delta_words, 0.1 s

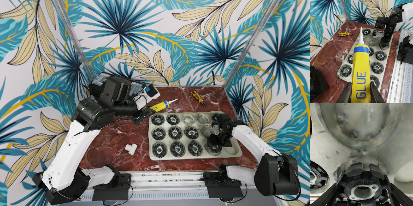R 383 801 305, -1 100 0, 100 1 4, 82. L -4 446 318, 73 56 39, 42 7 -90, 28. Camera 862, 1 79 62, 100 -2 0

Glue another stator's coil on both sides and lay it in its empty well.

R left 1 down 4 near 1 tipaway 0 close 16 L down 1 tipaway 0 close 3
